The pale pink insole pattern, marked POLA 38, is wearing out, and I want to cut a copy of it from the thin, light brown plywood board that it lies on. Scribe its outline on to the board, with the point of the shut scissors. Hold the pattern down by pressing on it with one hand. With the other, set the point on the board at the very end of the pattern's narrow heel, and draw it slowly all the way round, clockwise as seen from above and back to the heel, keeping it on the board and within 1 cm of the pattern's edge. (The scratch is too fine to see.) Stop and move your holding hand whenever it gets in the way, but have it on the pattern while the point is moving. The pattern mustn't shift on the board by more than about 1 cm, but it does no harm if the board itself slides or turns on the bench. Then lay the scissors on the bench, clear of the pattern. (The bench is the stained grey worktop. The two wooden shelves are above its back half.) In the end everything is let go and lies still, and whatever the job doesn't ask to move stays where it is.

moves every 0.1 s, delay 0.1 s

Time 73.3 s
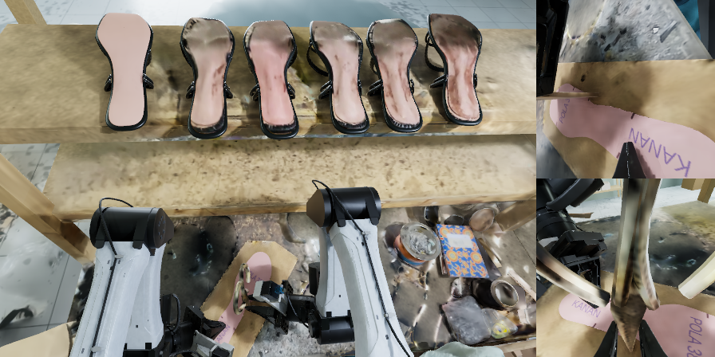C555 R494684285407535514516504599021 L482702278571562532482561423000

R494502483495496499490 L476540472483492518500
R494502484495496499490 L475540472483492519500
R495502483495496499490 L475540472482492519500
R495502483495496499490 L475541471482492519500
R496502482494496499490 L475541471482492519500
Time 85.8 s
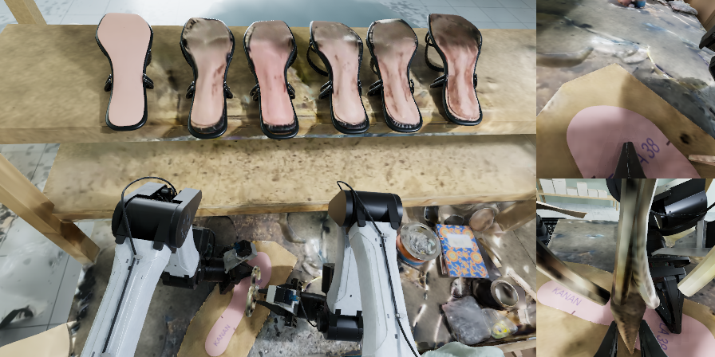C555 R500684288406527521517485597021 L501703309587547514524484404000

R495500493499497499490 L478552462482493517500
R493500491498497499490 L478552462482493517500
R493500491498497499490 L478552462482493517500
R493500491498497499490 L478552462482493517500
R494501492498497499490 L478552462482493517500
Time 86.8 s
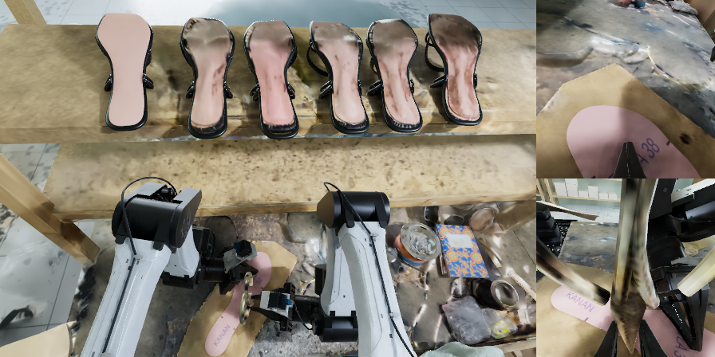C555 R496684284405527513510486599021 L501703309587547514524484404000

R493502489497496498490 L478552462482493517500
R494502489497497498490 L478552462482493517500
R496502491498498498490 L478552462482493517500
R496502491498498497490 L478552462482493517500
R496503491498498497490 L478552462482493517500
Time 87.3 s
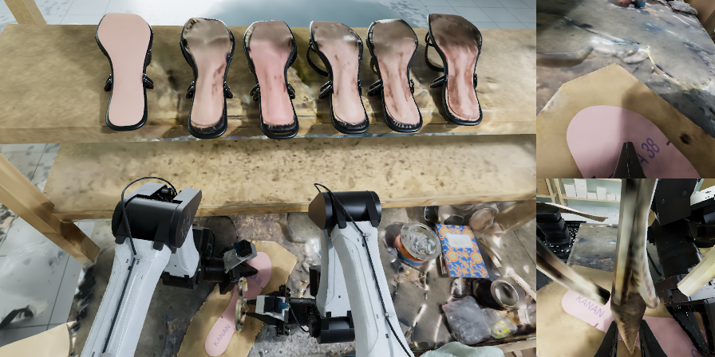C555 R494684281404527508505488599021 L501703309587547514524484404000

R495503490498497497490 L478552462482493517500
R495504490498497497490 L478552462482493517500
R495504491498497496490 L478552462482493517500
R497504493499498496490 L478552462482493517500
R497503492499499496490 L478552462482493517500
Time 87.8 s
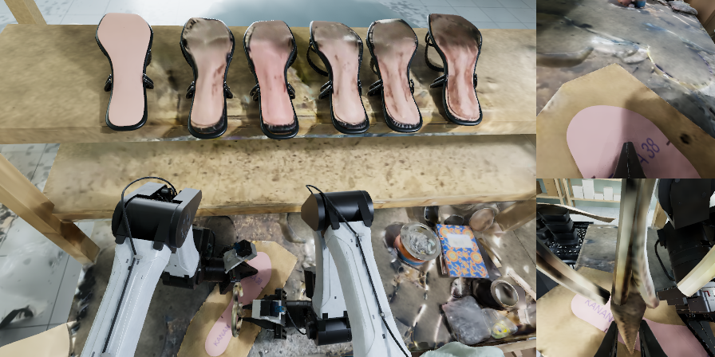C555 R492684278404527503500489599021 L501703309587547514524484404000

R498503492498499496490 L478552462482493517500
R497503490498498496490 L478552462482493517500
R497504491498498496490 L478552462482493517500
R497504491499498496490 L478552462482493517500
R498503492499499496490 L478552462482493517500
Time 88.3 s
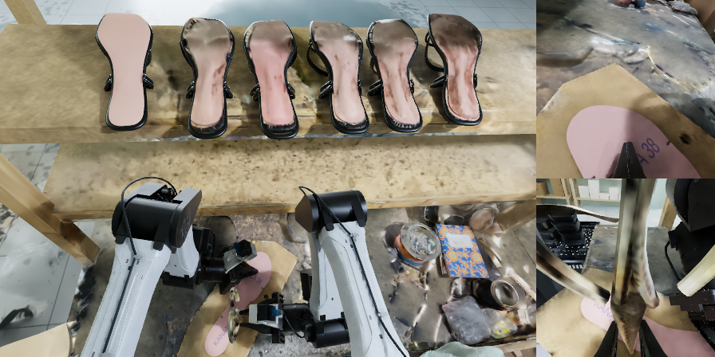C555 R490684275404528499496491599021 L501703309587547514524484404000

R498503491499499496490 L478552462482493517500
R498503491499498496490 L478552462482493517500
R497503491499498496490 L478552462482493517500
R497503490499497496490 L478552462482493517500
R497503490499497496490 L478552462482493517500
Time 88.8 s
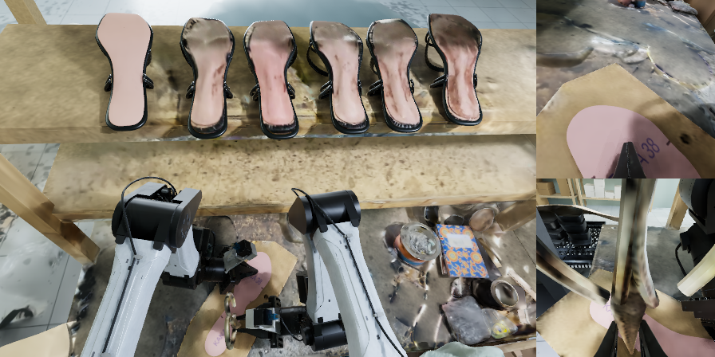C555 R489684272404529495493492599021 L501703309587547514524484404000

R497503491500497497490 L478552462482493517500
R497503492500498497490 L478552462482493517500
R499502496501499497490 L478553462482493517500
R500502501502500498490 L479554463482493517500
R501503505503502497490 L479556464482493517500
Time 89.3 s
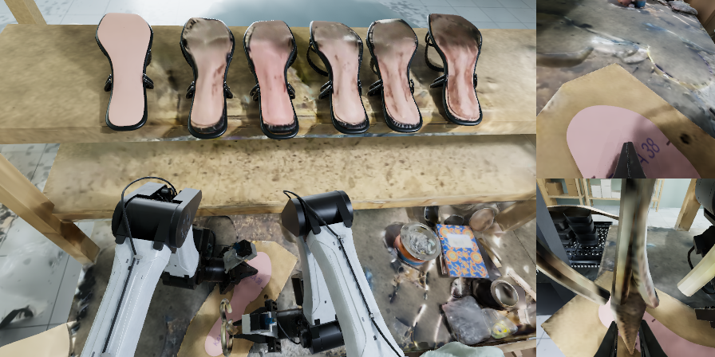C555 R488684269405529491489493599021 L501703309587547514524484404000

R502504508504502497490 L480557464482493517500
R501504508504502497490 L480557465483493518500
R500500500500500500490 L500500500500500500500
hold
L499502499
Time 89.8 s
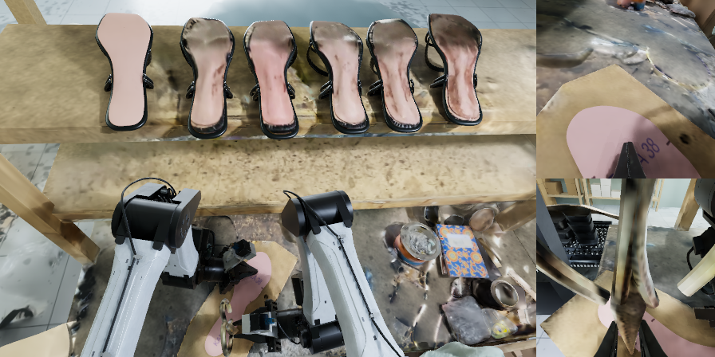C555 R488684270405529491489493599021 L501703309588545513523483404000

L498504498
L495514492496498505500
L492522487493497507500
L491524487493497508500
L489529484491496510500
L488532481490495511500
L486536478489495513500
L486536478489495513500
L485538476488494514500
L483540475487494515500
L482542473486494516500
L481544473486493517500
L480547470485493518500
L479548470485493518500
L480548471485493518500
L480548471485493518500
L479548470485493518500
L479548469485493518500
L479548469485493518500
L480548470485493518500
L480548470485493518500
L480548470485493518500
R498500497500498500490 L479548470485493518500
R496500493500496500490 L479548470485493518500
R494500490500495500490 L480548470485493518500
R494499490500495500490 L480548469485493518500
R495500489499495500490 L479548469485493518500
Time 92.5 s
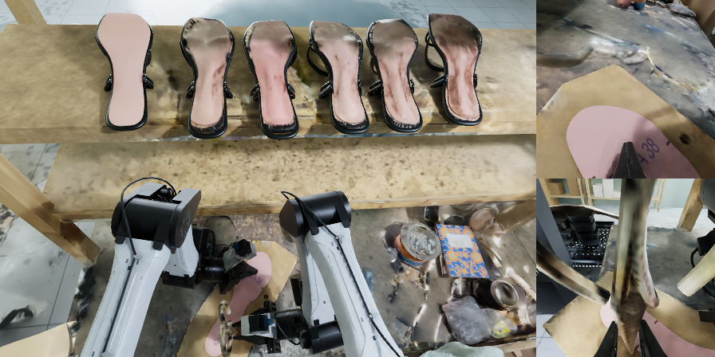C555 R487684268405529488486493599021 L501703309588546513523483404000

R496501489499496499490 L479548470485493518500
R496502487498496499490 L480547471485493518500
R495502485498495499490 L480547470485493518500
R496502484498494498490 L479548470485493518500
R496502484498494498490 L479548470485493518500
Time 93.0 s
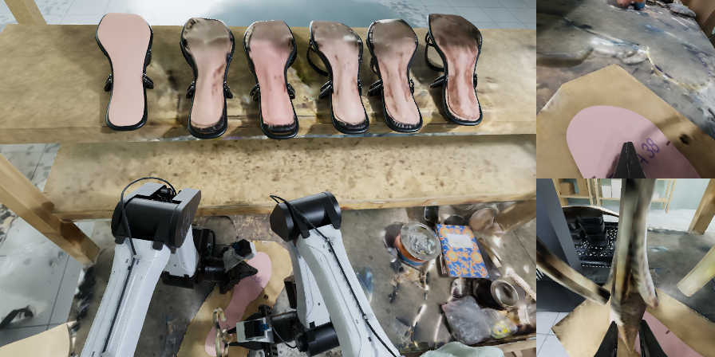C555 R485684265406529483481494598021 L501703309588546513523483404000

R496502483498494498490 L480547471485493518500
R496502484498494497490 L480548470485493518500
R496502484498494497490 L480548470485493518500
R498502487499496497490 L479548470485493518500
R497502489500496498490 L479548469485493518500
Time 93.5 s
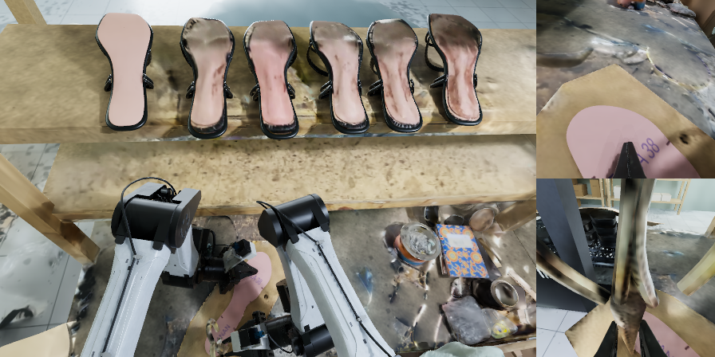C555 R483684260407529476473495596021 L501703309588546513523483404000

R497502491501496498490 L479548469485493518500
R495501490501495499490 L480548470485493518500
R495500490501494500490 L480548470485493518500
R493500490502494501490 L479547470485493518500
R492500491502493502490 L479548470485493518500
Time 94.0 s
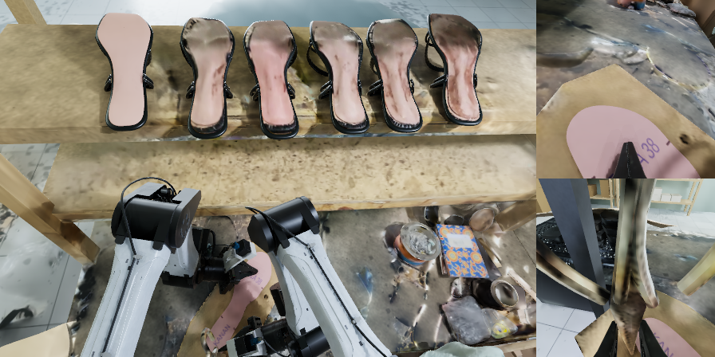C555 R482684255409529469466495594021 L501703309588546513523483404000

R492500492503493502490 L480548470485493518500
R491500493503493503490 L480547471485493518500
R490500493504493503490 L479548470485493518500
R491500496504494503490 L479548470485493518500
R490500497504494504490 L480548470485493518500
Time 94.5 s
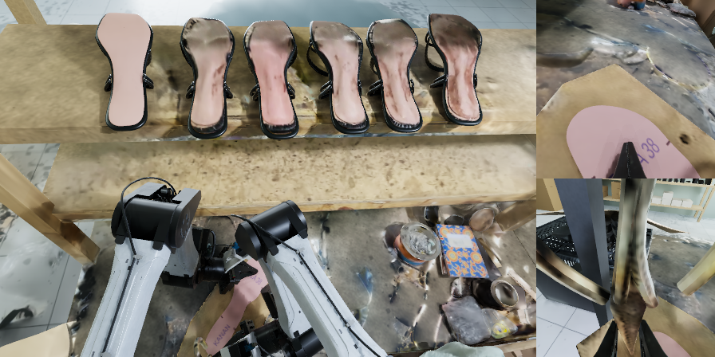C555 R479684253411527463459492591021 L501703309588546513523483404000

R489501499505494504490 L480548470485493518500
R489501499505494504490 L479548469485493518500
R489501501505495504490 L479548470485493518500
R488501503506496504490 L479548470485493518500
R489501504505496503490 L480547470485493518500
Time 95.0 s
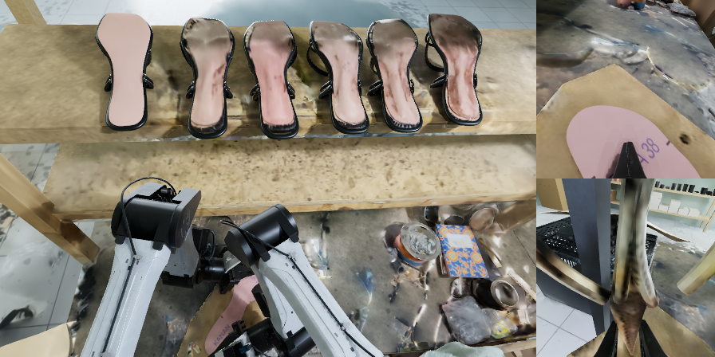C555 R476684252413525458454486588021 L501703309588546513523483404000

R490502506506497503490 L479548469484493518500
R491502507505498503490 L479548470485493518500
R491502511505500502490 L480547470485493518500
R492502513505501502490 L479548469485493518500
R494502511505501501490 L479548470485493518500
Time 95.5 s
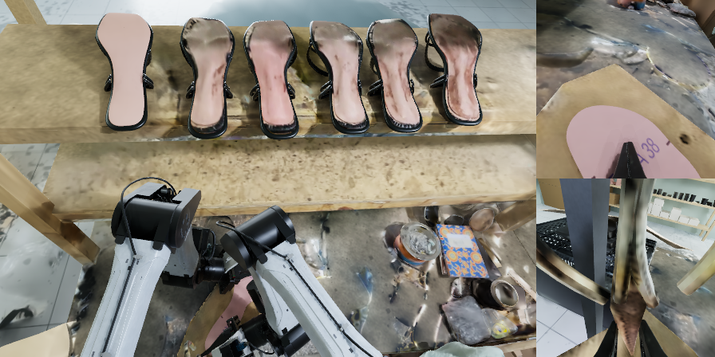C555 R474684254413522456452481586021 L501703309588546513523483404000

R494503513505502501490 L480547471485493518500
R494503514505502501490 L480548470485493518500
R494503514505503500490 L479548470485493518500
R496504516505504500490 L480547470485493518500
R497504517505505499490 L479548470485493518500
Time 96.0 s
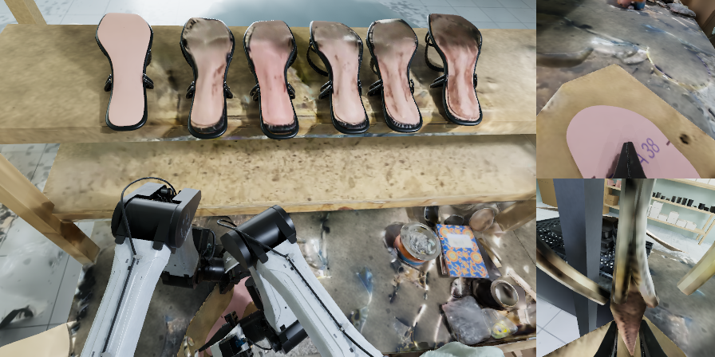C555 R472685256412521457452477585021 L501703309588546513523483404000

R497505518505505499490 L480548470485493518500
R497501512503503500490 L480547470485493518500
R498498506502500502490 L479548470485493518500
R498495501500498503490 L480548470485493518500
R499492498499497504490 L480547471485493518500
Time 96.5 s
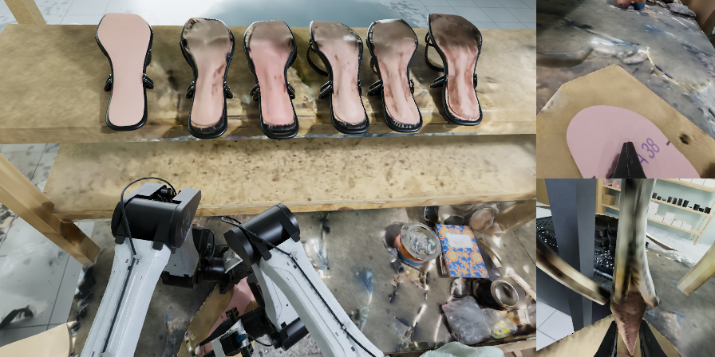C555 R472685258411520459454476586021 L501703309588546513523483404000

R500490496498496506490 L479548470485493518500
R500488495498495506490 L479548470485493518500
R501487494498494507490 L480547470485493518500
R501488494497494507490 L479548469485493518500
R500490497498496505490 L479548470485493518500
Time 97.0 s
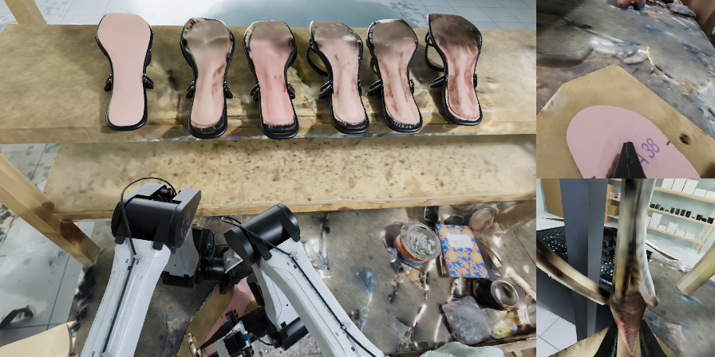C555 R473682256413513453451477584021 L501703309588546513523483404000

R499493500500498503490 L480547471485493518500
R498496502 L480548470485493518500
R498497503 L480548470485493518500
R498497503 L479548470485493518500
R498497503 L479548470485493518500
R498497503 L480548469485493518500
R498497503 L479548469485493518500
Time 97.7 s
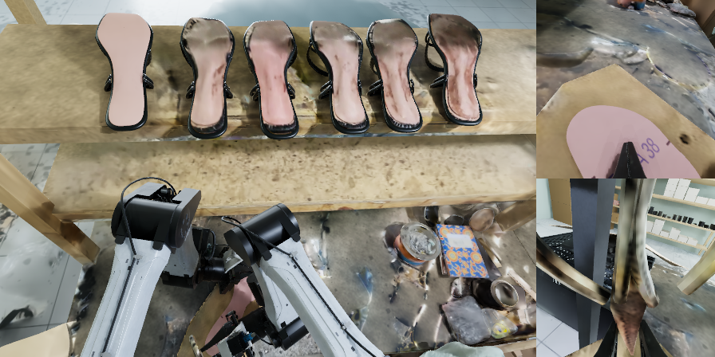C555 R474680255414510451450476583021 L501703309588546513523483404000

R498498503 L479548470485493518500
L480547471485493518500
L480547470485493518500
L479548470485493518500
R502498499500501498490 L485536478489495513500
R504496499501503495490 L490523487493497509500
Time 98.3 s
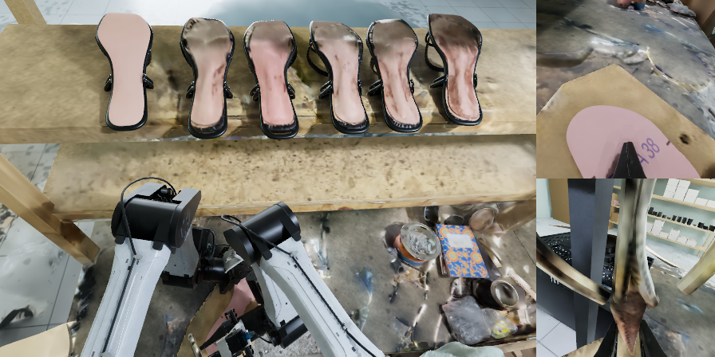C555 R473679256414510451450476583021 L501703309588546513523483404000

R505496500501504494490 L493518490494497507500
R509496502502506489490 L495506493496498505500
R514496503503508485490 L497493496498499502500
R522492501503510479490 L497490498499498501500
R529492500504511476490 L497490501499497498500
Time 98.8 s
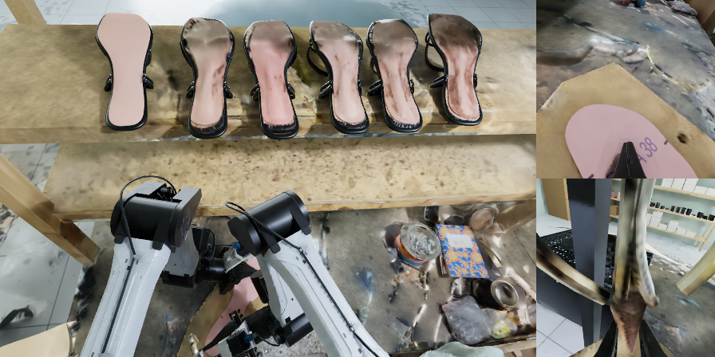C555 R476674255412517455452480586021 L501703308587548513524482405000

R535496501503511473490 L496487504502496495540
R539501502503511471490 L495482506503495492540
R543508503503510470490 L487480499501494492535
R546512500502509470490 L480479495499493491510
R550516498500508469490 L474477494498492495506
